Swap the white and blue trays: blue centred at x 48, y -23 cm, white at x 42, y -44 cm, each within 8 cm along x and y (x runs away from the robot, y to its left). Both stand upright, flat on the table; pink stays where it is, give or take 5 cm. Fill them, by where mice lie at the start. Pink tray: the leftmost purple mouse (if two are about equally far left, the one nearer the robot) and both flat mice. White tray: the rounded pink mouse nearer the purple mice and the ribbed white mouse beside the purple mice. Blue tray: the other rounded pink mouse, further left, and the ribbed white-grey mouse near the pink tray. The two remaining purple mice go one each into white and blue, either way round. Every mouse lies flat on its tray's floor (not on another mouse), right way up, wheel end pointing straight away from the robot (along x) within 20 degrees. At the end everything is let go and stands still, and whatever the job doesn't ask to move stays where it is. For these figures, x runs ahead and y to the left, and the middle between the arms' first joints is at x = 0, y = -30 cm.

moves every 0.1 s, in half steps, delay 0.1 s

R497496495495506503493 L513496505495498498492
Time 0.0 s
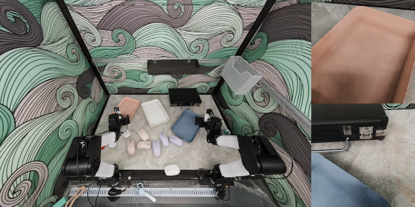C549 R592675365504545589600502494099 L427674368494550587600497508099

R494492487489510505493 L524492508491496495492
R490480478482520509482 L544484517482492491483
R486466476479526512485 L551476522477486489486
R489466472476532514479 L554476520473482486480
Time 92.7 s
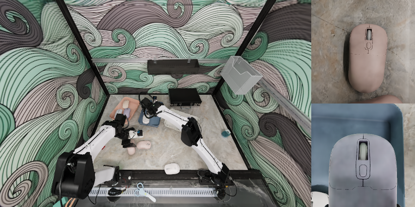C549 R497676381509580559599500484056 L463678320547589499502498400077

L503498492
hold
hold
hold
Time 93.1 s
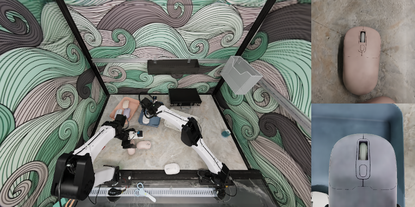C549 R497676381509580559599500484056 L464677318548588498501497400077

hold
R497520499 L521512503501502502500
R496538497500502500500 L546522504501506502500
R495552498 L559538507501506502505
R492554502 L559548516501502502505
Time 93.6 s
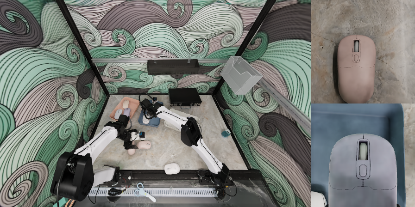C549 R498680381511581558599498484056 L469679316548588495495496400079

R489532505504502505500 L536538523503494501500
R487526506504502505500 L519540526505492502500
R486520509505502506500 L510542526507492501500
R489524505504502505500 L507550523505494502500
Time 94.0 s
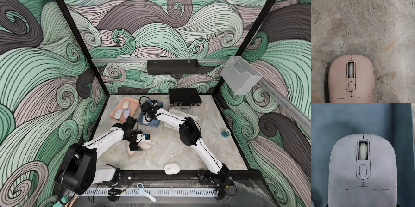C549 R498687381512581557599498483056 L475685316548587492493495400082

R493518503 L504536522506496504500
R493516503 L502530523508496503500
R492512502 L502526521508496503500
R492512502 L497532517504494505500
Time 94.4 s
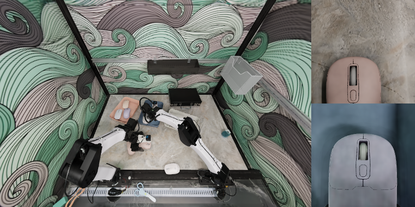C549 R498691381512581558598498482056 L476689317549587493493496400082

R494514501 L496532515504494505500
R494514501 L497528517504496505500
R494512501 L497528517504496505500
R492512502 L496528515504496505500
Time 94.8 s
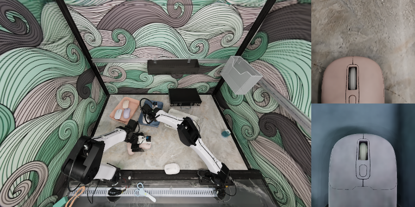C549 R498693381512581558598498482056 L477693317549587493493496400082

R492508502 L495524513504496505500
R494504501 L495516513504496505500
R496502500 L496512515504496505500
R496500500504500503514 L495510513504496505495
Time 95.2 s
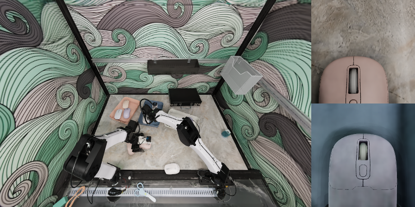C549 R498694381512581558598499482056 L477695317549587493493496400082

R494498501504500503509 L495512512503496505495
R493494499 L494512510503496505489
R493492499 L495510507502496504489
R495494498 L496506506502498504489
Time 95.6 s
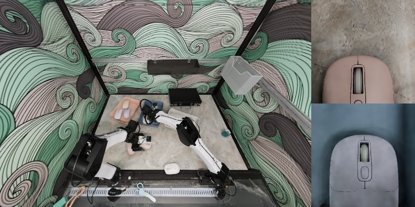C549 R498695381512580559598499482066 L476696318548587494494497400074

R494494496 L498502505501498502489
R496494495 L499502503500498500489
R496494497 L501500502500500500489
R497492499 L500498500500500500489
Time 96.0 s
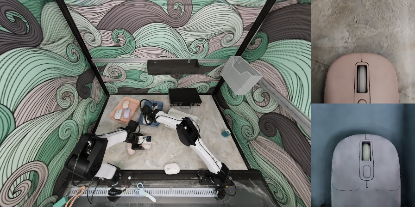C549 R498696381511580559598500482066 L476696318547588495495497400058

R497492499 L500498500500500500495
R497492499 L500498500500500500495
R497492499 L500498500500500500495
R498492501 L500498500500500500505
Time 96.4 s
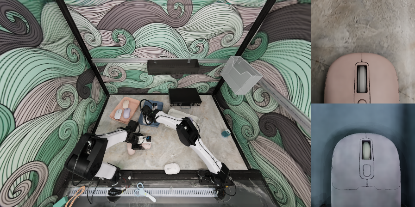C549 R498696381511580559598499482066 L476696318547588495495497400058

R498492501
R498492501
R498468501
R498442501
R498414501
R496390502
R500402500
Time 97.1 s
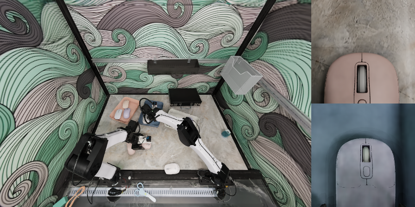C549 R497690381511580559598499482066 L476696318547588495495497400058

R508414489497494499500
R519432480494490496500
R534446459491482495500
R543456446490474498500
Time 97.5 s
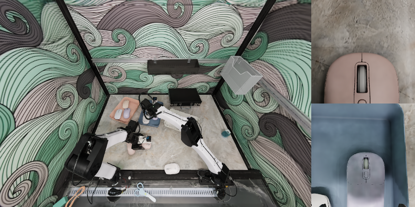C549 R498676380510580560599500484066 L476696318547588495495497400058

R548470439489468501504
R539476448492466506500
R533488448495464509505
R535498452495464507500
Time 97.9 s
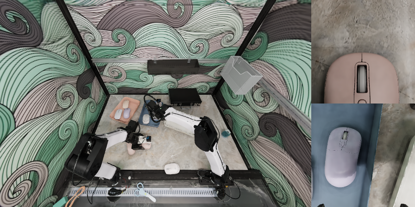C549 R507671368504583555600497497069 L476696318547588495495497400058

R538500450495464507500 L501474502
R535496452495464507500 L501450502
R535496452495464507505 L502422504
R532496456495466507505 L504410503
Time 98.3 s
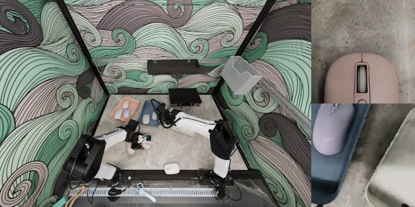C549 R516672357496586551599497513072 L476692319547588496495497400058

R521498470496472506500 L499430494
R523500464495470504500 L503446492494496501500
R529504455493468503500 L505452493492492502500
R543506441492466502505 L520450510496480500500
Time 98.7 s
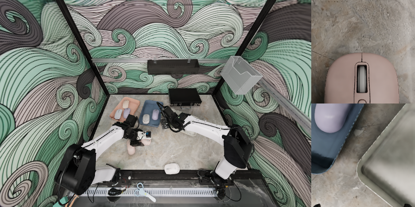C549 R521671351489587549597499525076 L476681320547588498496500400058

R545502441492464502505 L530448525499470498500
R542502440492462502505 L545456543499458498500
R541504438491462500500 L556464555499450498500
R544508434490462498500 L565474569501444497500
